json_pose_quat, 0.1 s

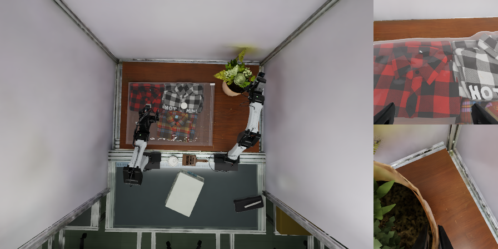R 548 -440 167, 61 -16 -78, -36 -93 -9, 11. L 356 269 134, 81 -8 -57, -10 -100 0, 90. Camera 187 14 1387, 5 0 -100, 2 -100 0
{"right": {"position": [0.548, -0.440, 0.167], "rotation": [0.018, 0.924, -0.188, 0.331], "gripper": 0.011}, "left": {"position": [0.356, 0.269, 0.134], "rotation": [0.023, 0.886, -0.044, 0.461], "gripper": 0.090}}

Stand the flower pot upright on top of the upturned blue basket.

{"right": {"position": [0.546, -0.432, 0.224], "rotation": [-0.003, 0.912, -0.192, 0.363], "gripper": 0.001}}
